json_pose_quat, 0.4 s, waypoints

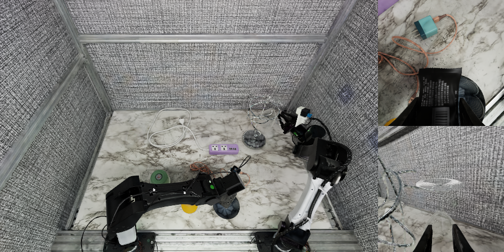R 533 -407 189, 85 51 13, 53 -84 -12, 26. L 165 -83 111, 34 -37 -87, -67 -74 4, 50. Camera -122 64 893, 64 0 -77, 0 -100 0
{"right": {"position": [0.533, -0.407, 0.189], "rotation": [0.244, -0.646, -0.140, -0.710], "gripper": 0.026}, "left": {"position": [0.165, -0.083, 0.111], "rotation": [0.113, 0.902, -0.345, 0.233], "gripper": 0.050}}

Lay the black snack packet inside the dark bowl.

{"right": {"rotation": [0.244, -0.647, -0.140, -0.709], "gripper": 0.025}, "left": {"position": [0.146, -0.075, 0.113], "rotation": [0.085, 0.916, -0.305, 0.247], "gripper": 0.047}}
